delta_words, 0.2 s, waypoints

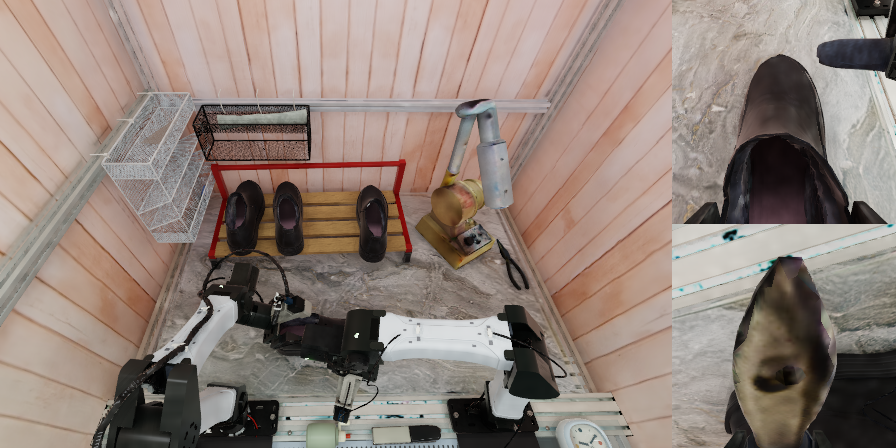R 45 749 209, 0 99 15, -97 -3 25, 33. L -71 752 298, 84 54 1, 1 0 -100, 68. Camera 871, 1 77 64, 100 -1 0

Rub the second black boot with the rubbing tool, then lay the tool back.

R left 41 up 32 away 25 tipaway 12 ccw 9 tipleft 1 close 33 L down 3 near 3 tipaway 1 cw 1 tipleft 1 close 40
